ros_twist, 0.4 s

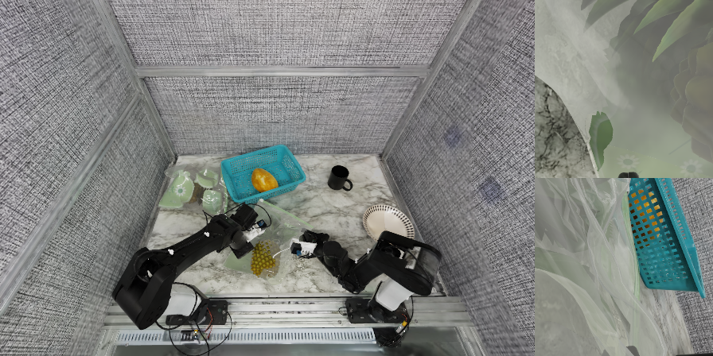R 264 -80 76, 84 47 -27, 44 -29 85, 7. L 209 161 68, 17 -8 -98, -81 -58 -9, 0. Camera -121 66 887, 63 0 -78, -1 -100 0

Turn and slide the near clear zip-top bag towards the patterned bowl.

right_twist: {linear: {x: 0.043, y: -0.041, z: 0.000}, angular: {x: 0.01, y: 0.03, z: 0.41}}
right_gripper: {position: 0.000}
left_twist: {linear: {x: -0.042, y: -0.082, z: 0.001}, angular: {x: 0.01, y: 0.00, z: 0.12}}
left_gripper: {position: 0.000}
